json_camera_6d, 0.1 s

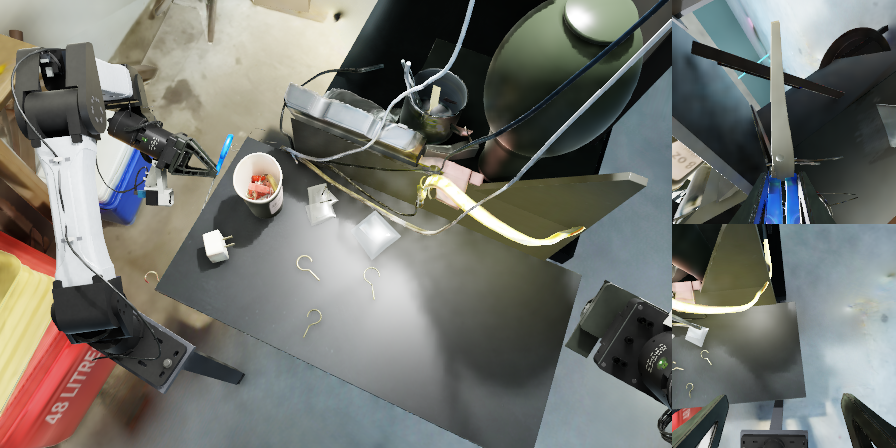R 291 107 482, 22 -7 97, 87 47 -16, 92. L -237 -101 952, 87 45 20, -10 -25 96, 25. Camera 807, 0 -35 -93
{"right": {"position": [0.291, 0.107, 0.482], "rotation": [0.448, -0.879, -0.161, 0.867, 0.472, -0.163], "gripper": 0.092}, "left": {"position": [-0.237, -0.101, 0.952], "rotation": [-0.484, 0.858, 0.171, -0.096, -0.246, 0.964], "gripper": 0.025}}

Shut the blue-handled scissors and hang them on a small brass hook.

{"right": {"position": [0.291, 0.107, 0.482], "rotation": [0.448, -0.879, -0.161, 0.867, 0.472, -0.163], "gripper": 0.092}, "left": {"position": [-0.235, -0.101, 0.952], "rotation": [-0.485, 0.858, 0.172, -0.095, -0.247, 0.964], "gripper": 0.014}}
